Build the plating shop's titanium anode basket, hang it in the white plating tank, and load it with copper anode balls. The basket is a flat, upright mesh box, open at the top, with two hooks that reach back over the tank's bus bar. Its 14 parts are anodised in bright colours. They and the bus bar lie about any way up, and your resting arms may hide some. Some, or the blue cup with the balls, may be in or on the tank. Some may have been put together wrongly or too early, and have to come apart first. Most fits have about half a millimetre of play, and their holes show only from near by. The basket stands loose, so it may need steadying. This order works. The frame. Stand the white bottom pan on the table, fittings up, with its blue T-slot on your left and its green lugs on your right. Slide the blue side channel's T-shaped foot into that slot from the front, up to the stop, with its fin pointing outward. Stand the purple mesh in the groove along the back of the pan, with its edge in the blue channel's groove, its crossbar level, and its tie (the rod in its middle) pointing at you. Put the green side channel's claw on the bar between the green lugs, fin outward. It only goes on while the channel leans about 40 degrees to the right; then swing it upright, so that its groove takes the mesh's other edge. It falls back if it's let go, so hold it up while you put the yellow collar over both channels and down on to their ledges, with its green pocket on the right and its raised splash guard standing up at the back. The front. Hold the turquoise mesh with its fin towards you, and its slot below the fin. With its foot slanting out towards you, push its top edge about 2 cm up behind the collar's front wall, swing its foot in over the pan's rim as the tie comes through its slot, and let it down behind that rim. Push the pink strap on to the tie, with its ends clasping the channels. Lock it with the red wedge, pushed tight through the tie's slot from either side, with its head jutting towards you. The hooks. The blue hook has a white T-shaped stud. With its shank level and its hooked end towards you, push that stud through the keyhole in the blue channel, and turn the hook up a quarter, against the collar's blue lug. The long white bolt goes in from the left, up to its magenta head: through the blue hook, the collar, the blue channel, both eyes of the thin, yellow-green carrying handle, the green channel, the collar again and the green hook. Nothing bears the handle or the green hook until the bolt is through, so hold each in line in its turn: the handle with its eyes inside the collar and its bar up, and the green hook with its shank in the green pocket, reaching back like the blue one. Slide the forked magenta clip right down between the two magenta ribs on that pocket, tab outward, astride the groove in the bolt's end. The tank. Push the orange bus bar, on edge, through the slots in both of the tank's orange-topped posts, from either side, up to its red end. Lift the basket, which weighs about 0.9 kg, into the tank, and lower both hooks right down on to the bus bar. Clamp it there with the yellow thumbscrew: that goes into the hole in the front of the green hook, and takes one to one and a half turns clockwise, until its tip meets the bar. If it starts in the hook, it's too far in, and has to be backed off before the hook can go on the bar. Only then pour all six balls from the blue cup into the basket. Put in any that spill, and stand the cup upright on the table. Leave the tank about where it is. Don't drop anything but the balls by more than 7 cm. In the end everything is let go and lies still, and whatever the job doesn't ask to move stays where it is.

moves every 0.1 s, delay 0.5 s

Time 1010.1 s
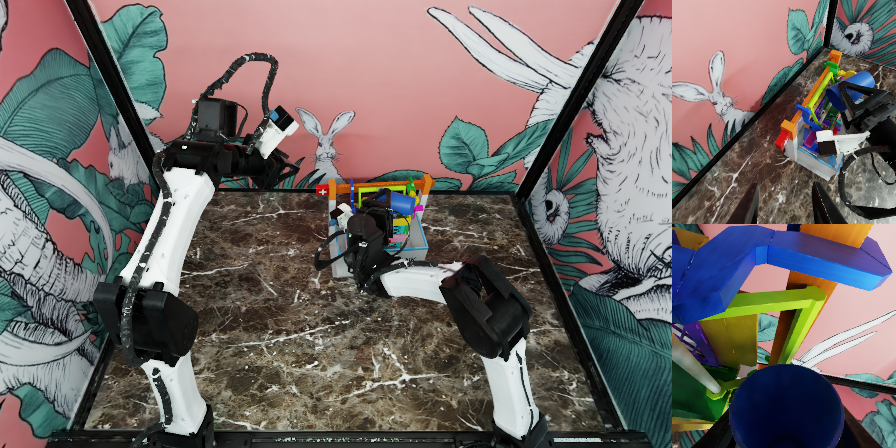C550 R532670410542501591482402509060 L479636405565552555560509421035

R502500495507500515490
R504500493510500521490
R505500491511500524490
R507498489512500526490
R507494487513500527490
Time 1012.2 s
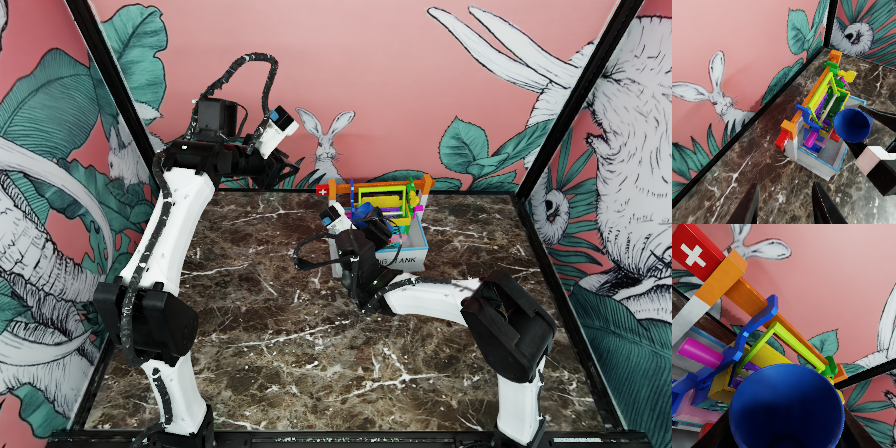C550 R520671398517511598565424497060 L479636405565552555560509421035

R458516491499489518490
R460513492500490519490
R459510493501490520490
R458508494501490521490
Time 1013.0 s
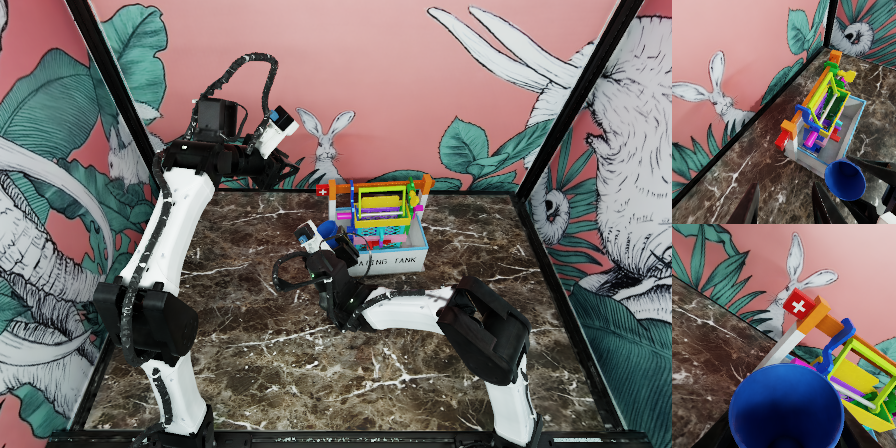C550 R497679391494516598583446514060 L479636405565552555560509421035

R470517496501489522490
R471516496502489524490
R473514496502489523490
R478516496502487525490
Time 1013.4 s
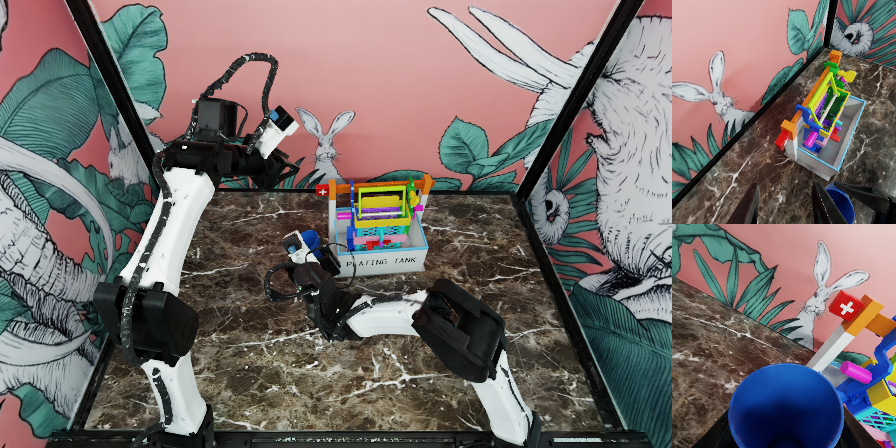C550 R486687389482515597589461523060 L479636405565552555560509421035

R482514497502486527490
R487508498503487526490
R492506499503488523490
R497497500503492517490 L512509499496500500500
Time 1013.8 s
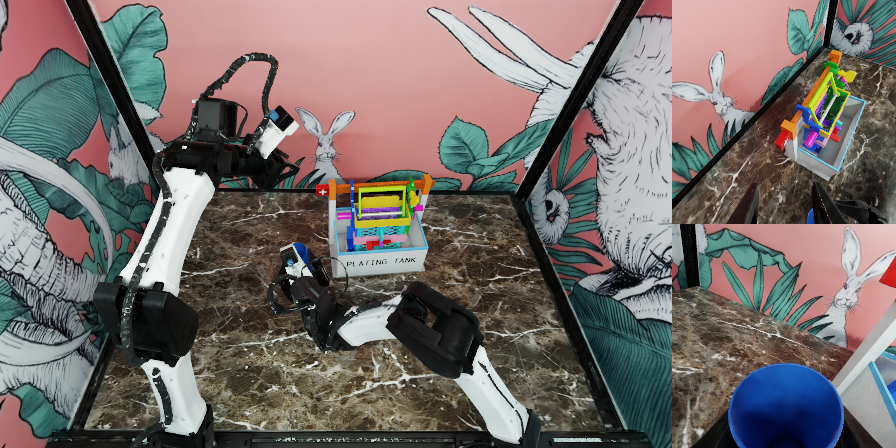C550 R478698387471513595592476532060 L479636405565552555560509421035

R500490502503495513490 L524518497492500500500
R501487502502497508490 L529524497490499501500
R502490501501498506490 L536531496487499501500
R503493502501499504490 L535534497486498502500
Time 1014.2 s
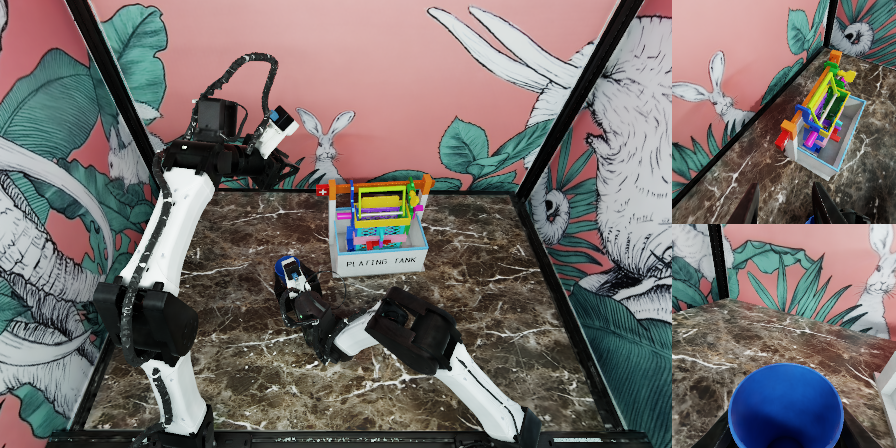C550 R473708386458507590590494543060 L479636406565552555560509421035

R503494502501499503490 L530533498486497502500
R503495502 L530533497486496502500
R503498501 L531530496486496502500
R502499500 L529525495488496502500
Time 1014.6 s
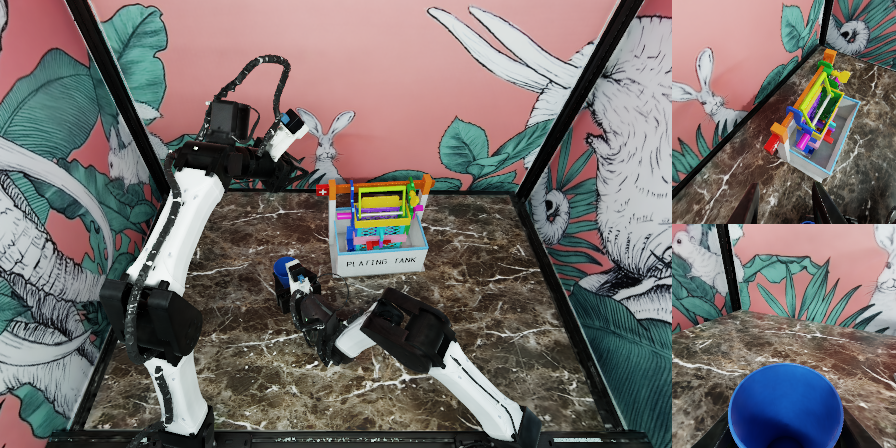C550 R472708386453501588588502547060 L485639405565555552560505420035

L531525495487497502500
R500498499 L530527495487497502500
R500497500 L528526495487497502500
R500497500 L519522494490497502500
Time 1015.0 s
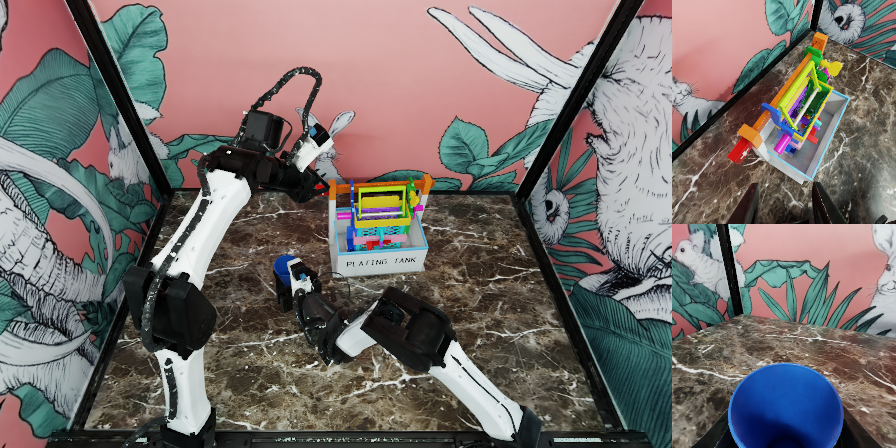C550 R472707386453499588588505547060 L496649404564562545560496420035

R500497500 L515518494491497502500
R500497500 L513514495493497502500
R500497500 L514514496493498502500
R499497500 L514516495493499502500
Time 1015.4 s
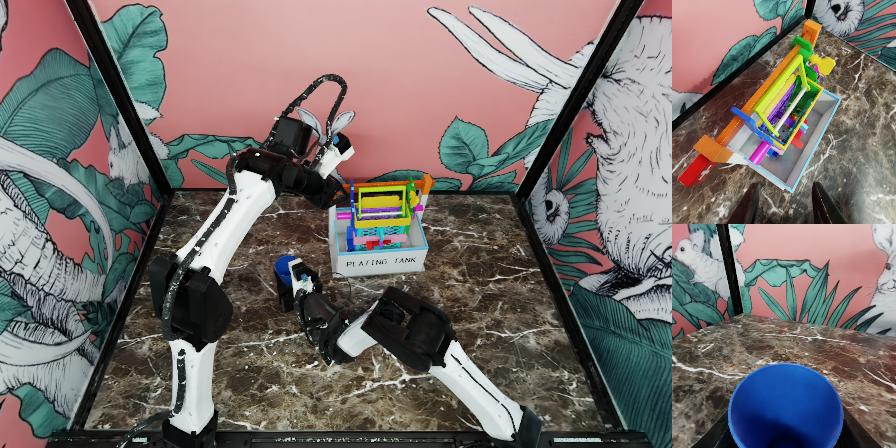C550 R472708386452499588588505548060 L507656403563567539561488422035

R500497500 L512515495493499502500
R500497500 L509514495494499502500
R500497500 L509511496495499502500
R500497500 L509511495495499502500
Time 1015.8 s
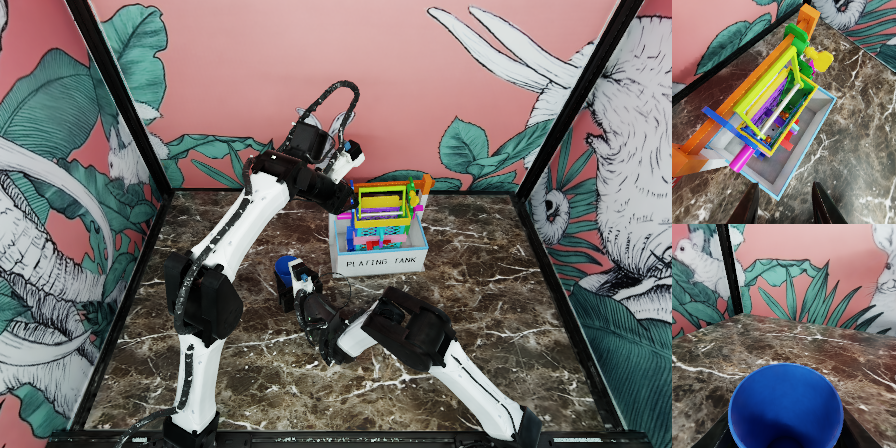C550 R472708386452500588588505548060 L512660402562570535562484424035

R500497500 L510511495495499502500
R500497500 L508511495495499502500
R499497500 L505509496496499502500
R499497500 L503507496497500502500
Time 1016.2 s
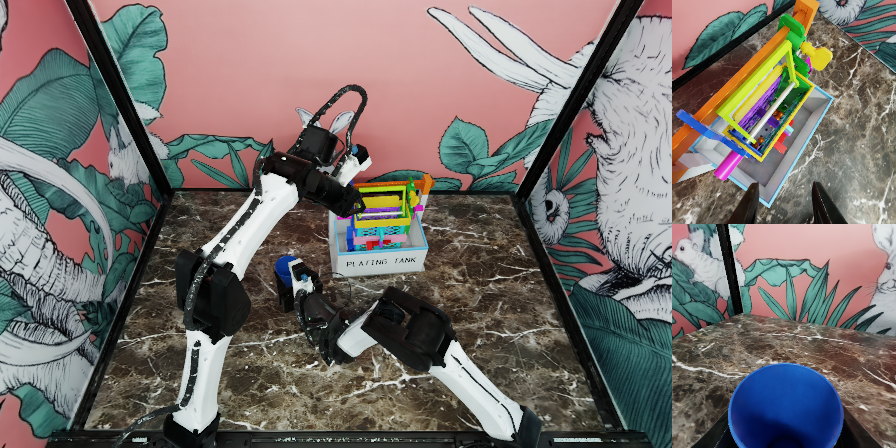C550 R473708386452500588588505548060 L515664401561572532563481425035

R499497500 L501506496497500502500
R500498500 L502506497
L502507497
L502507497
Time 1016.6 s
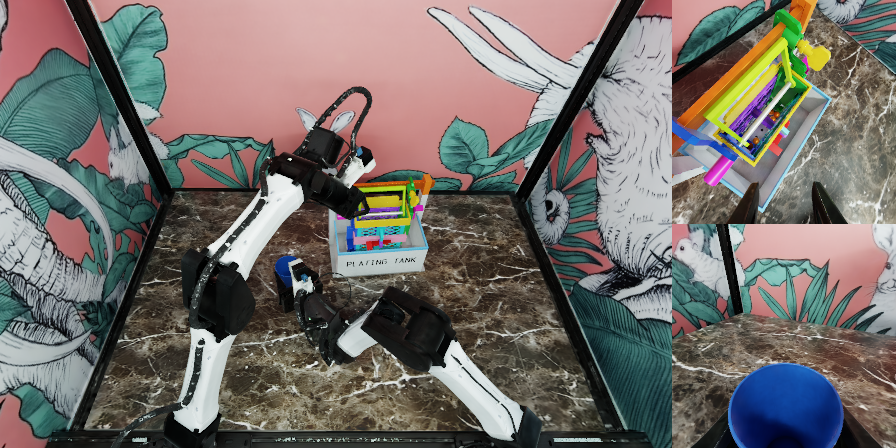C550 R473708386452500588588505548060 L517665401561573531563479425035

L501505497
L501502498
hold
hold
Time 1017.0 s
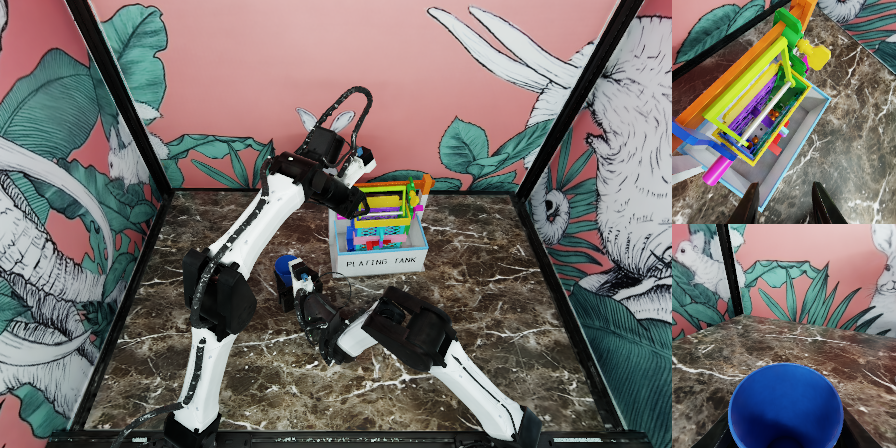C550 R472707386452499588588505548060 L517665401561574531564479426035

hold
R500504500
R500507500
R500510500
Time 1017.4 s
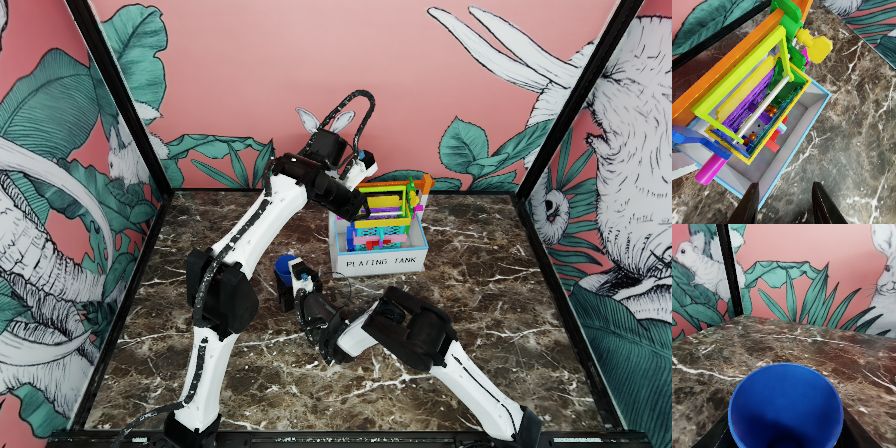C550 R472707386452499588588505548060 L518667400559575529564478426035

R500513500
R500513500
R500515501
R500517501
R500519500
R500522500
R500524500
R500526501
R499523501
R499520501
R499516501
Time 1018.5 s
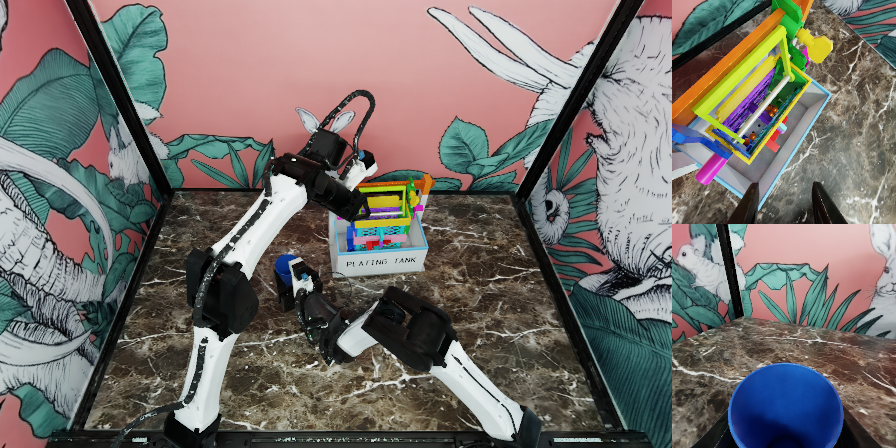C550 R472707386452498588588505548060 L518667400559575529564478426035

R499516501
R499516500
R499516500
R500515500
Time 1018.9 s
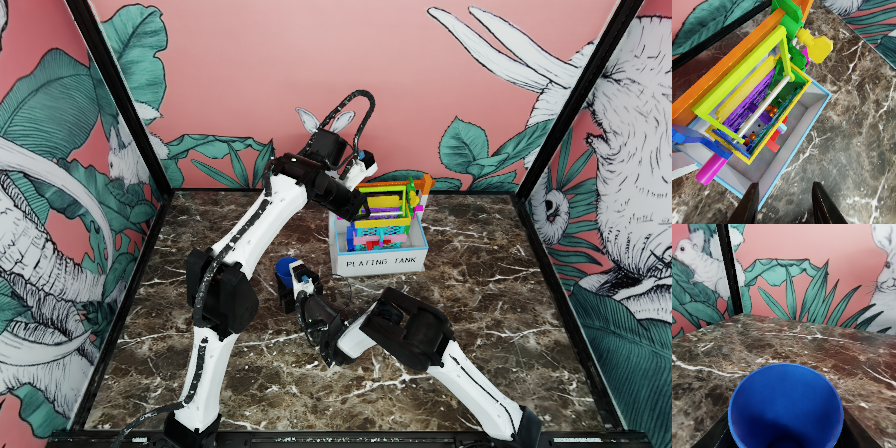C550 R473709386452499588588505548060 L518667400559575529564478426035

R500511500
R500511500
R500512500498500497490
R501511500498500497490
R500500500500500500490
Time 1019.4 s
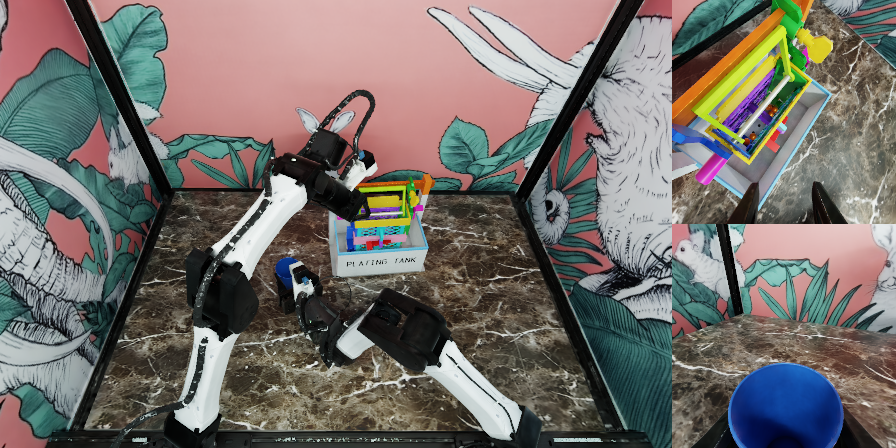C550 R472710386452497588588506548060 L518667400559575529564478426035

hold
hold
hold
R500500500500500500531 L506502500502500500500
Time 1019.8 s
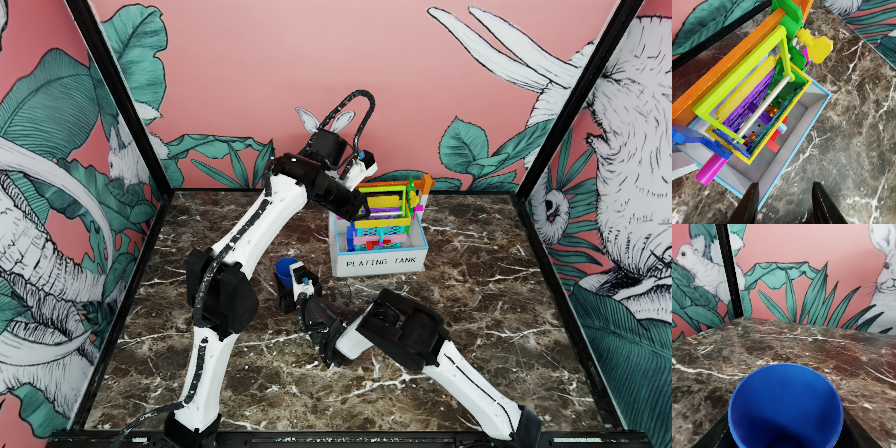C550 R472710386453496588588506548060 L518667400559575529564478426035

R500500500500500500531 L513504499503500499500
R500500500500500500522 L518507499504500499500
R500495500 L520505498504500499500
R505491491 L519500501506500498500
R510490481 L518498503506499498500
R516488474 L518502503505499499500
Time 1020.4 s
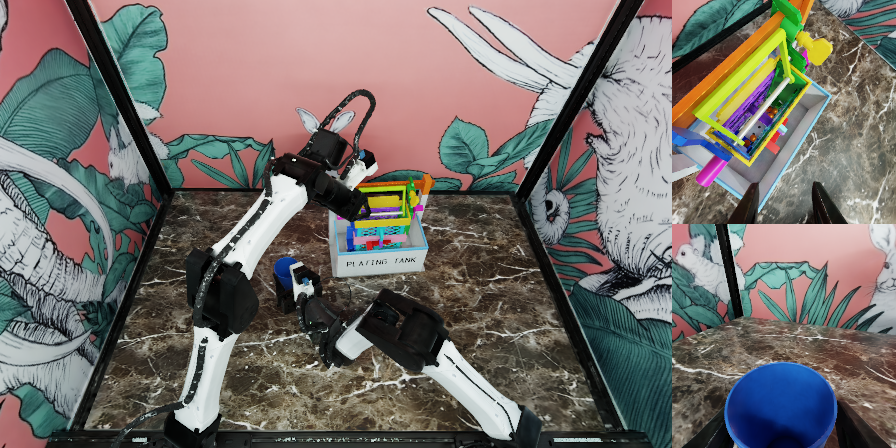C550 R472711386453496588588506548079 L519667400560575529564478426035

R515476469503500505500 L518503502505499499500
R511463471504500507500 L519507503505499499500
R510458475504501508500 L519511503504499500500
R509453479505501509500 L512511504
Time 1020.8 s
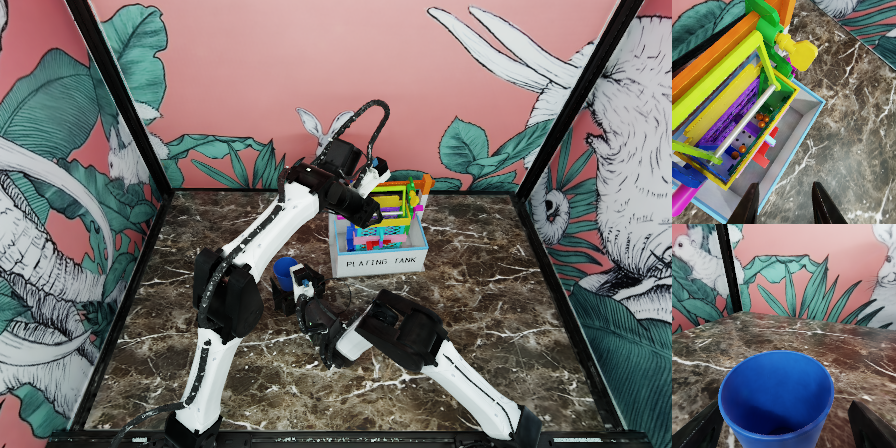C550 R474714386453499588588505547090 L526670399561573531562480424035

R509452482505501510500 L506510505
R507458487505501509500 L501509505
R505462489504501508500 L499509505
R504465491504501507500 L499509504
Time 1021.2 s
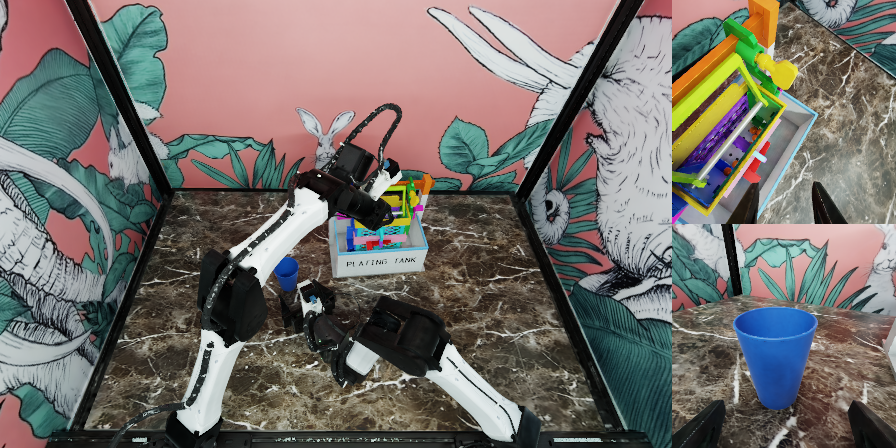C550 R479717376452504588588501548090 L532670398562570534561484423035

R504465491503501507500 L499509504
R503465492503500507500 L499509503
R503466492503500507500 L498507502
R503468493503500506500 L498503501
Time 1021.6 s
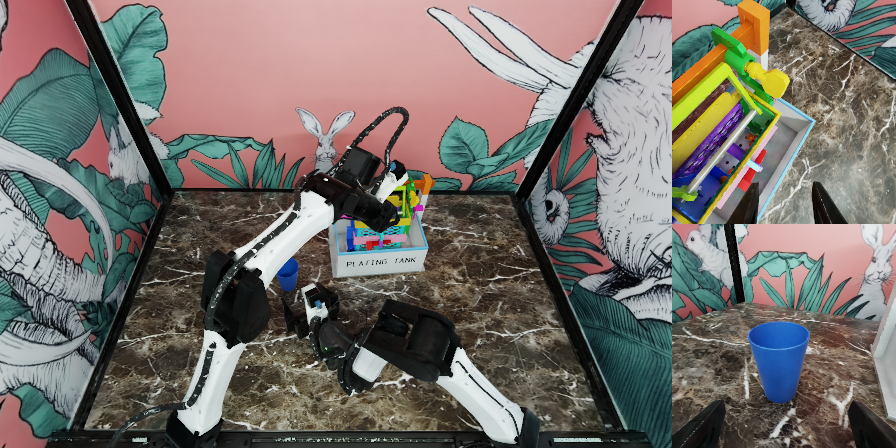C550 R481711371452502588588502548090 L535670398562569536561485422035

R503470492503500506500
R502472493503500506500
R501475494503500506500
R500476496503500505500
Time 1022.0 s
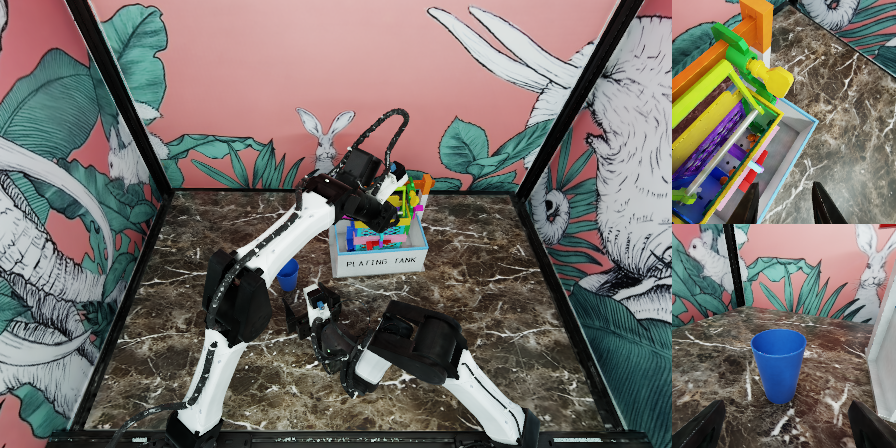C550 R483708369453501588588503547090 L535672399562570536562485423035

R500477496502500505500
R500477496502500505500
R500477496502500505500
R500480497502500505500
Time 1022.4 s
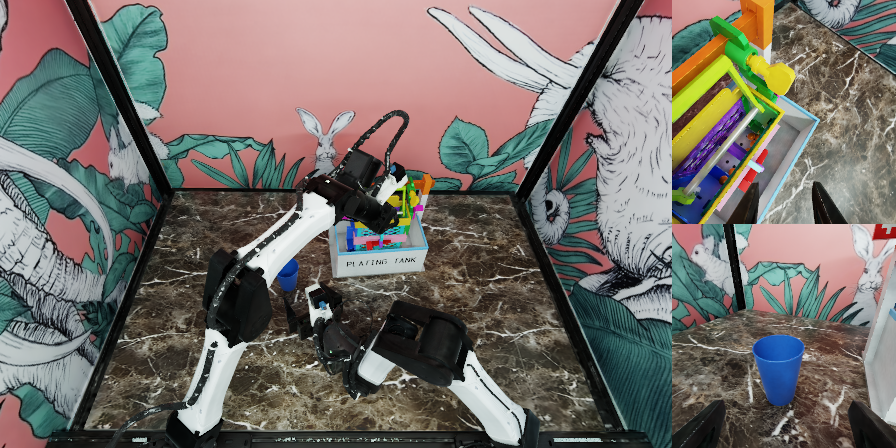C550 R483706368453500588588503547090 L535673399561570536562485423035

R500489499501500503500
R501497500
hold
hold
hold
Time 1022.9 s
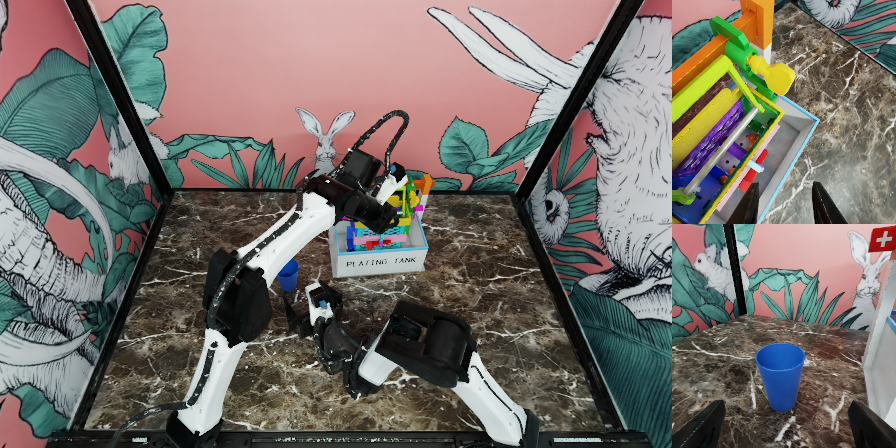C550 R483701367453498588588505547090 L535673399561570536562485423035

hold
L487492502500498500500
L474486505500495500500
L467481505500494500500
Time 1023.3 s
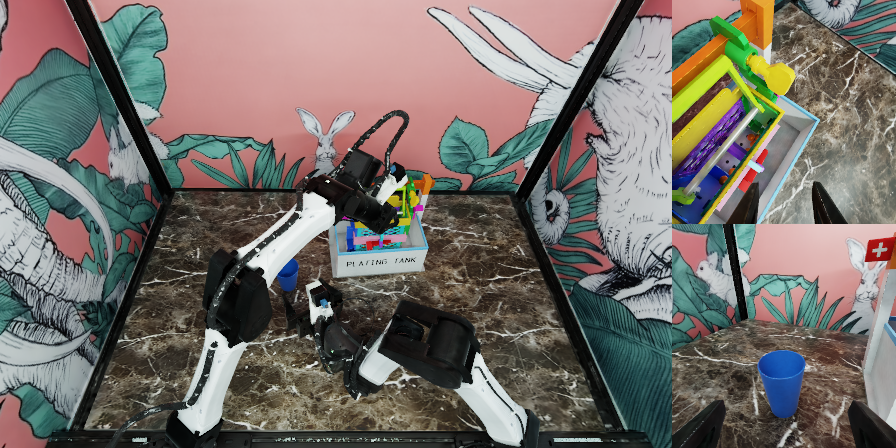C550 R483700367453496588588506547090 L535673399561570536562485423035

L459469505502493499500
L457459502503493498500
L461458499503494498500
L461461499502494499500
L462468498501494500500
L464472497500495500500
L474474495500496500500
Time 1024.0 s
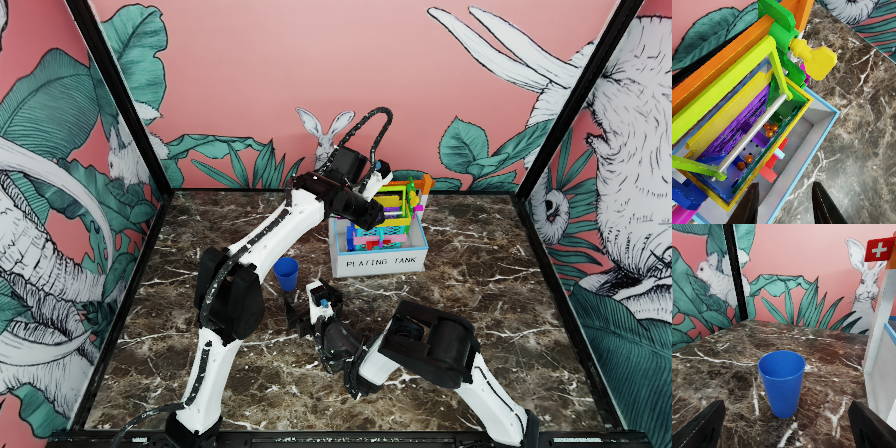C550 R483700367453496588588506547090 L525673403558572538567485427035

L478473494501497499500
L481472494
L482470494503498498500
L483468494503498498500
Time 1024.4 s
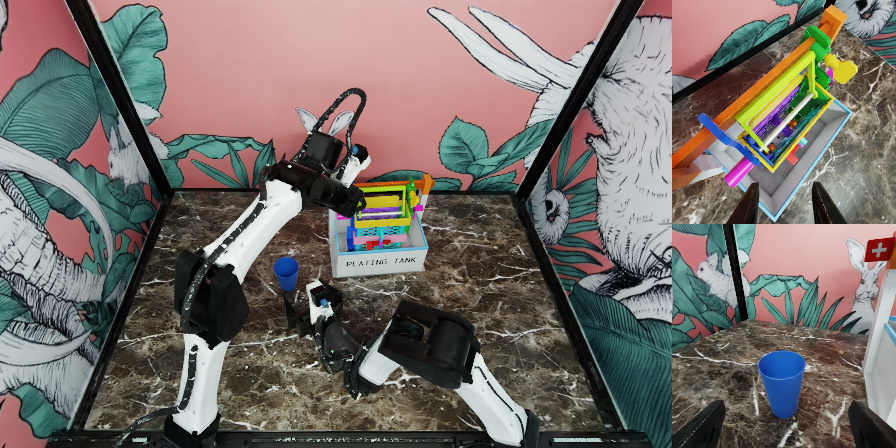C550 R483700367453496588588506547090 L514665405555571544572485433035

L485468495504499498500
L488470494503499498500
L489472494503500498500
L489472493503500498500
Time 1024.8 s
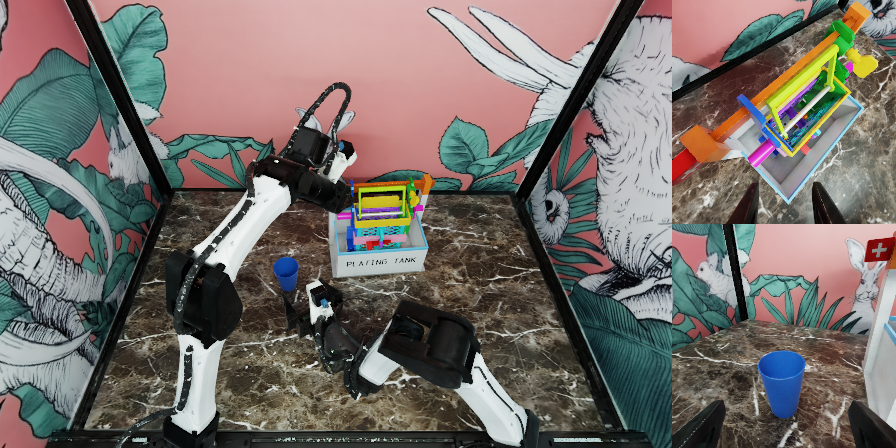C550 R483700367453496588588506547090 L507664406552573545576485436035

L489472493503500498500
L491473493503500498500
L494473492504501498500
L496474492504501498500
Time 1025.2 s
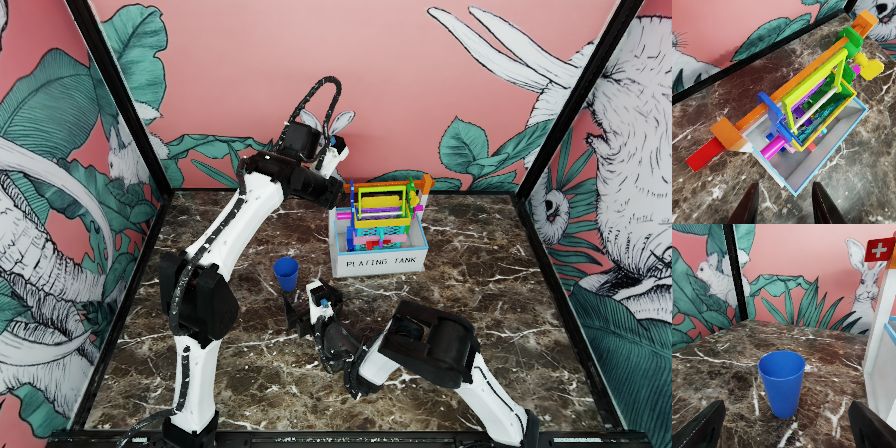C550 R483700367453496588588506547090 L503661407551572546577485439035

L497475492504501498500
L498476492504501498500
L498477492504501498500
L497477492504501498500
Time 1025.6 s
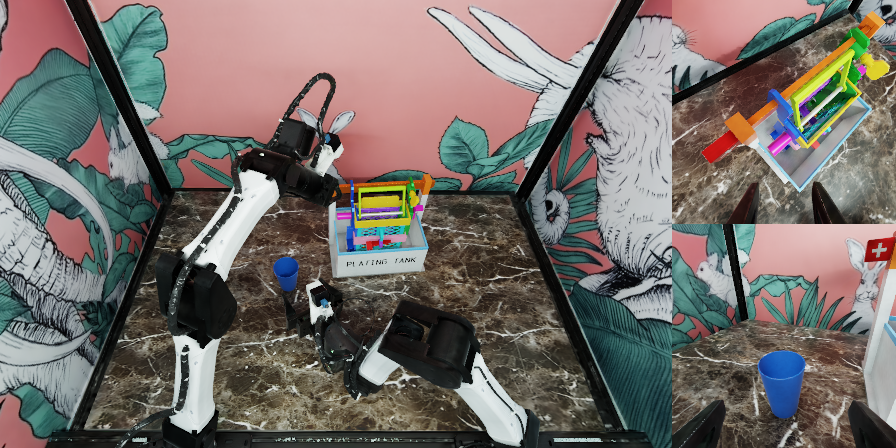C550 R483700367453496588588506547090 L500660408550573547579485440035

L498479493503501498500
L499487495
L500496499
L500504500
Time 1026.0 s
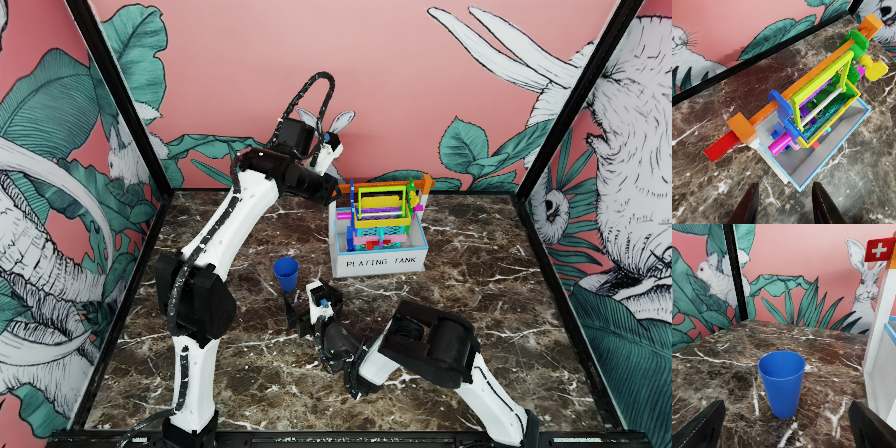C550 R483700367453496588588506547090 L500659408550572547579485440035

L500505501
L500504502
L501504502
L501503502
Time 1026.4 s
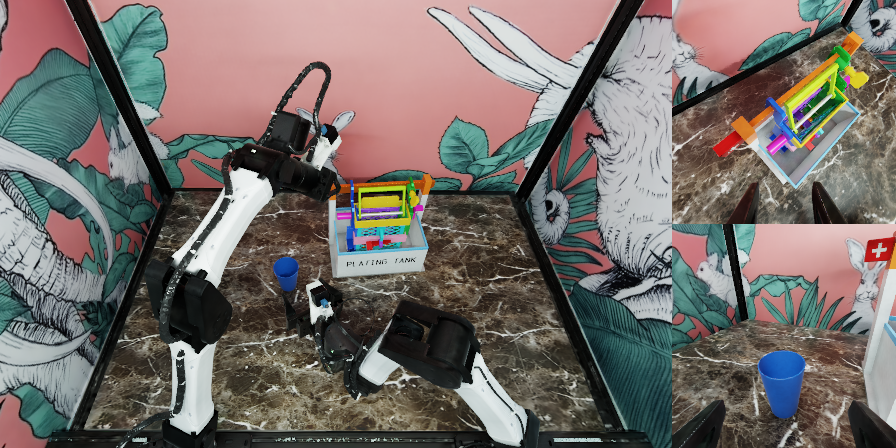C550 R483700367453496588588506547090 L500652406552569550578485439035

L501503502
L501503502
L501504502
L501504502
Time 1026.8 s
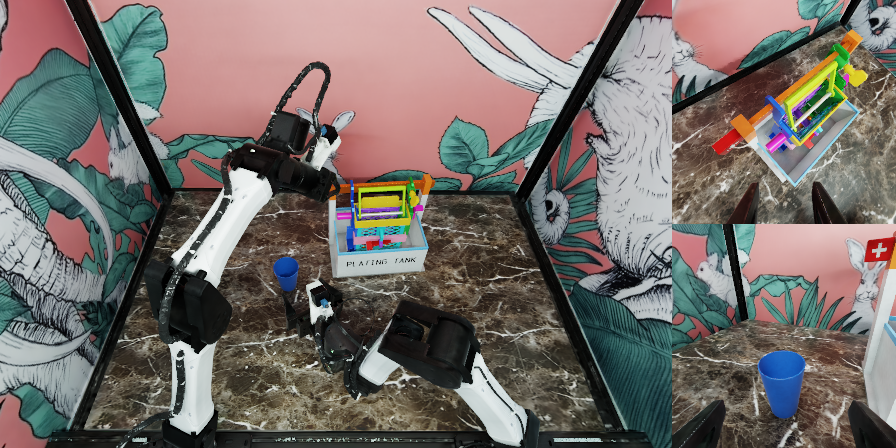C550 R483700367453496588588506547090 L500652405552570549578485439035

L501505502
L501504501
L501504501
L500503501
L500502501
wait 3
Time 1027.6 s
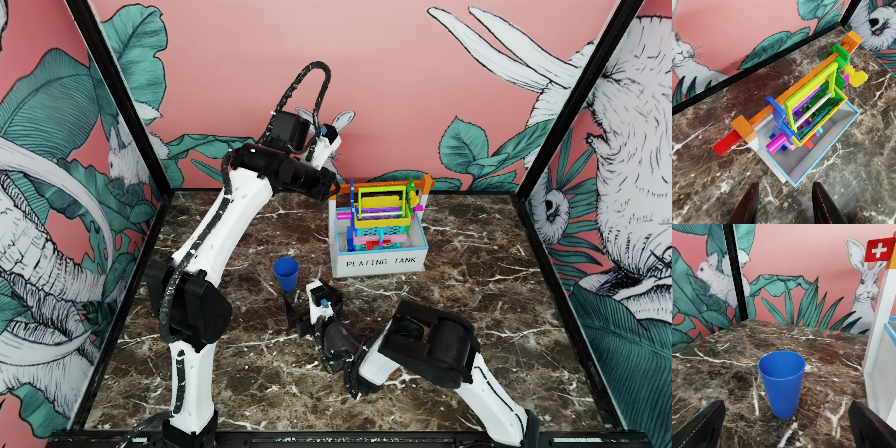C550 R483700367453496588588506547090 L500653406552570549578485439035

hold
hold
hold
hold
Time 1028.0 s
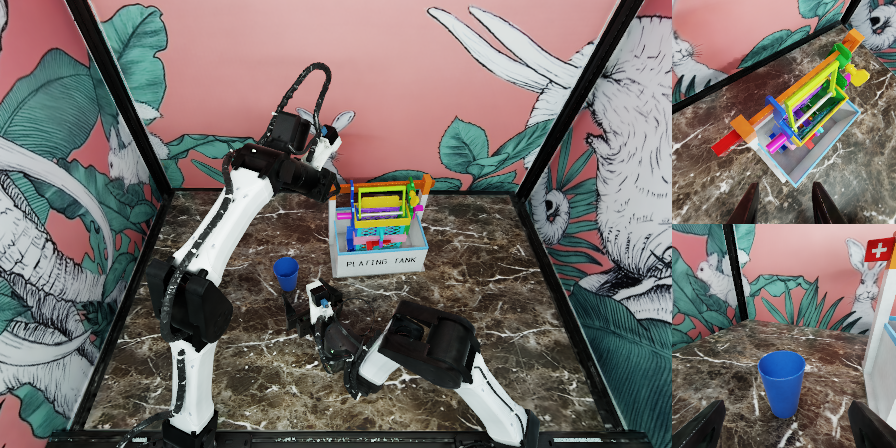C550 R483700367453496588588506547090 L500653406552570549578485439035

hold
hold
hold
hold
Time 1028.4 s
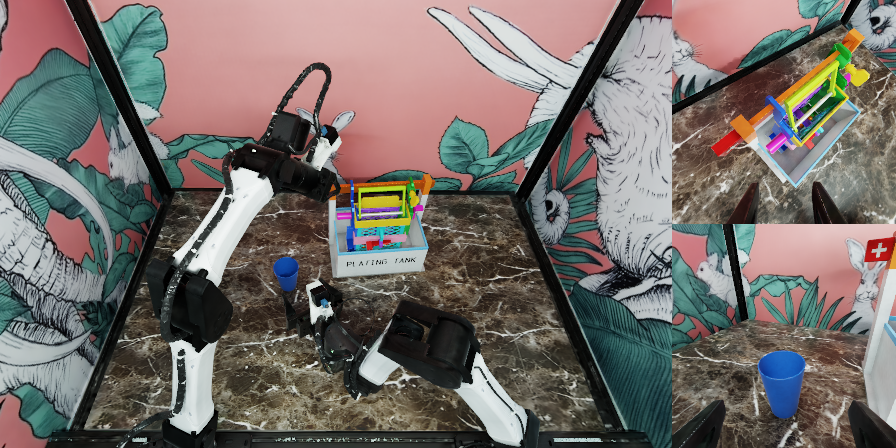C550 R483700367453496588588506547090 L500653406552570549578485439035

hold
hold
hold
hold
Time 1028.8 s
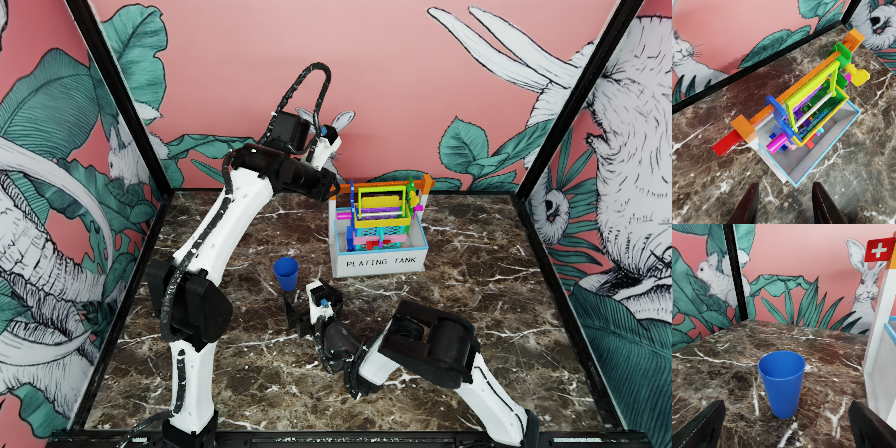C550 R483700367453496588588506547090 L500653406552570549578485439035

done
